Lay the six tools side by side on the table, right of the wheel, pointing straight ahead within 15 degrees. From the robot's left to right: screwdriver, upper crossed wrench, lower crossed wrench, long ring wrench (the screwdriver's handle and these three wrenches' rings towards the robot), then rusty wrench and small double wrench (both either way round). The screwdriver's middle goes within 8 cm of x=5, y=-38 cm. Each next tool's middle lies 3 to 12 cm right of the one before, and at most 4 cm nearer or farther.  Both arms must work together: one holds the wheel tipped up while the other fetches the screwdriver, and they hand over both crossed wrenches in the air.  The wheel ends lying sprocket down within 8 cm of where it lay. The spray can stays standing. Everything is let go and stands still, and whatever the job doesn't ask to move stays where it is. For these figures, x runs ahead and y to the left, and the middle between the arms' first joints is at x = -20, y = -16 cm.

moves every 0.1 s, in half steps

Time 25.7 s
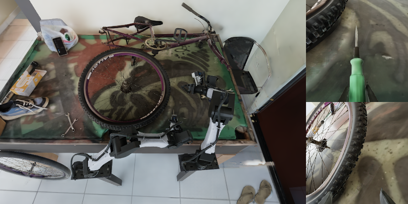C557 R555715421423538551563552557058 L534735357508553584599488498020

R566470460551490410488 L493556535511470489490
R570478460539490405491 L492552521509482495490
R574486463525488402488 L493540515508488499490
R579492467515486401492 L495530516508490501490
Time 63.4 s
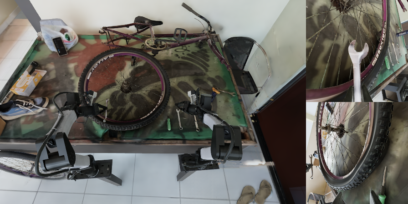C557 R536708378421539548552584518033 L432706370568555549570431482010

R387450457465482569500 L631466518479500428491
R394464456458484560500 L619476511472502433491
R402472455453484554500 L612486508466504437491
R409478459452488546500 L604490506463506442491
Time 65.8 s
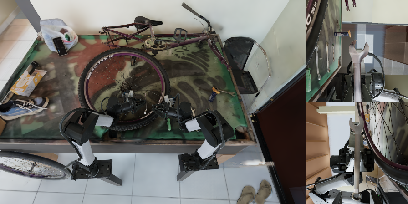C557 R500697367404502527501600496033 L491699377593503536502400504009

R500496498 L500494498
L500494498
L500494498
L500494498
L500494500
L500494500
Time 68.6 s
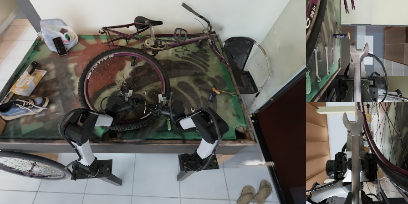C557 R490697369404502527500600496009 L490698378592502538501400502009

R498500502 L505502494
L505502494
L505502494
L505502494500504500525
L505502492500504500525
L503502494500504500518
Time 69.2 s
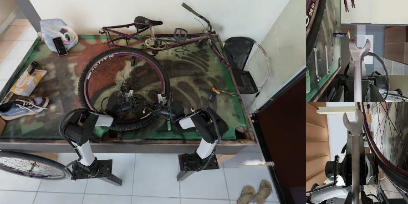C557 R489697369404502528500600496009 L491698377593502537501400502033

hold
L496502502
L496502504
R516500496 L482502498
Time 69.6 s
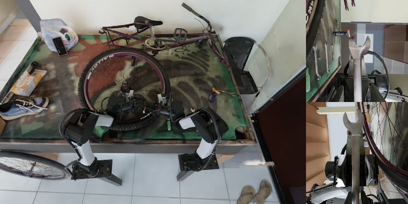C557 R489697369404502528500600496009 L491698376593502536501400502033

R531500491 L467502491
R558502479501498494491 L432502478499498506500
R585504472501498488491 L403500467499496512500
R593502471508498479491 L397492464502496520500
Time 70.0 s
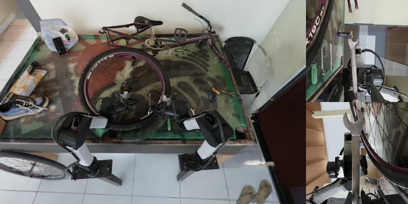C557 R498699369405509530506599489009 L480698374592507538506400506033

R587506470517496471491 L407486463506498527500
R579512471523494464491 L421484466509500533500
R572516477530494461491 L427482469515500536500
R568512484534494457491 L432472480523500536500
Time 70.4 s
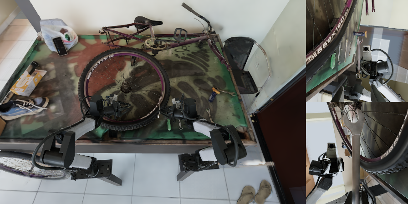C557 R512706364410532530528595483009 L466699367588527538523404516033

R564504498540494456491 L432460492529502537500
R570500509543492448491 L430456493528502541500
R577510515542494440491 L426460493526502545500
R587520520539492429491 L418460492525502551500
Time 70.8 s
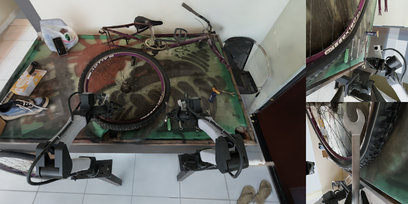C557 R524712362422555529554583487009 L455695362582544537541410517033

R592526523538492421491 L408460493525504557500
R600534525532490415491 L400460495524506561500
R606540526526488410491 L396460494524508561500
R612548525521486410491 L402466495521508554500
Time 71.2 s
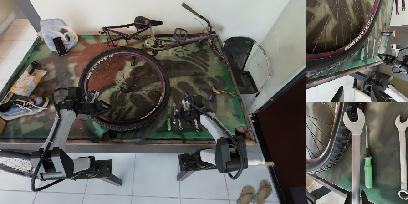C557 R537718362449580531584555496009 L440688358569562537563423514033

R616558523514486411491 L410474498516508546500
R615564517510486417491 L430488501511506535500
R611564514507488424491 L447496505506504525500
R590568508504490436491 L468504503502504516500
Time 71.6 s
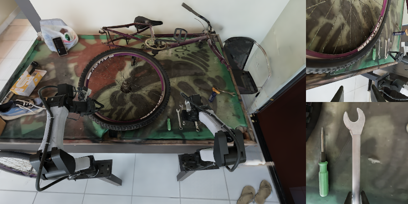C557 R552727366481593533598519504009 L430684357560570540574433507033

R572578501503492448491 L480506504501502510500
R549582487497496466491 L486506505499500506500
R532574481494498479491 L487506505496498504500
R520554482495498487491 L487506505496496504500
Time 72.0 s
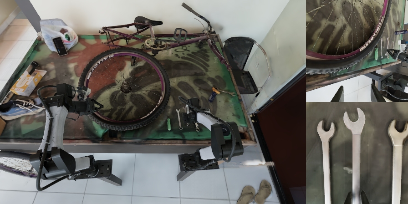C557 R558737367496594534600503505009 L429685357559571540575435505033

R514540483495498493491 L490506503496496504500
R510526483496498496491 L492504503
R507518485 L494502501
R507516485 L496500502
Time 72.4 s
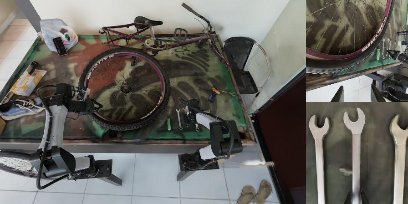C557 R559739367497594534600501506009 L428685357557572539576436507033

R507514485
R505514484
R505514484
R505510488
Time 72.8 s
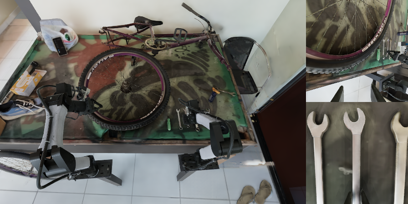C557 R559740366497594533600501506009 L428685357557572539576436507033

R505508490
R503508490
R503508490
R503504490496500498514
R503498490496500498512
R502486496502500498509
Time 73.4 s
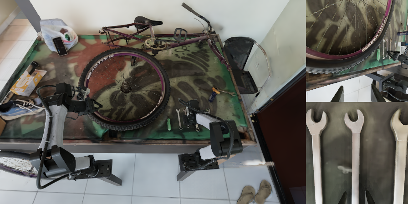C557 R559740365498595532600500506021 L428685357557572539576436507033

R502474504508500501500
R502446522518500502500
R505426535522498504500
R537420558522492504500
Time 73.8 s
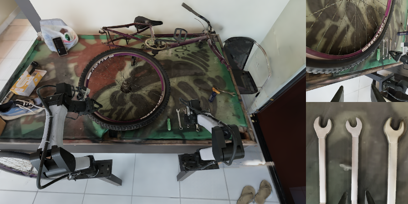C557 R560735367498593538600500507021 L428685357557572539576436507033

R567416583520488506500
R596428585518480506500
R607444578515470507500
R616460567515462507509
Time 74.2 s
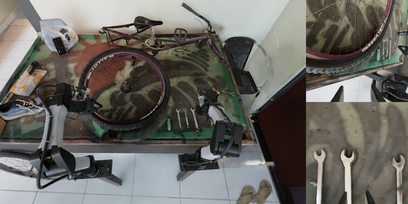C557 R580726379496590544600501507023 L428685357557572539576436507033

R617462563519454508509
R617466563522452506510
R615470563526450506506
R610476567528452505508
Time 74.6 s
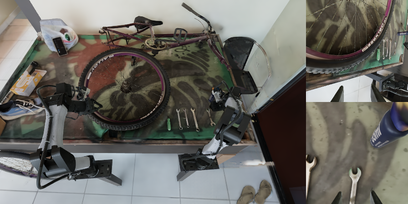C557 R604724387486587547597503522036 L428685357557572539576436507033

R606480568528456503506
R599486576528458503506
R597492581528462501500
R588502591528466501500
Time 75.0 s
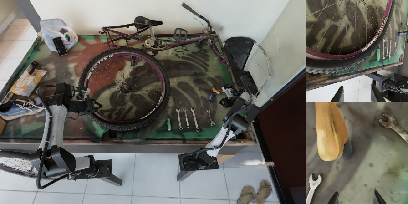C557 R623726398478583551592501538042 L428685357557572539576436507033

R579510596526470500500
R561516600524474502500
R547520599520478502500
R530518585518484504500
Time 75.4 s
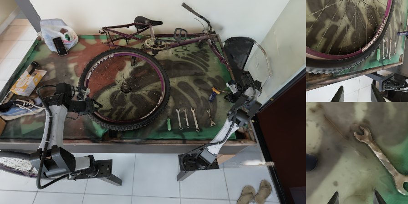C557 R635732413473579555587496548042 L428685357557572539576436507033

R515516576514488503500
R503506555512492505500
R492500545509492507500
R483494531507492507500
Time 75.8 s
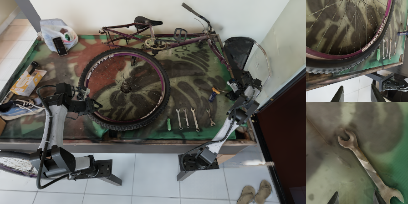C557 R638735420473578556586494550042 L428685357557572539576436507033

R484492523507494507500
R482492516505494507500
R485492515505496507500
R485494515505496507500
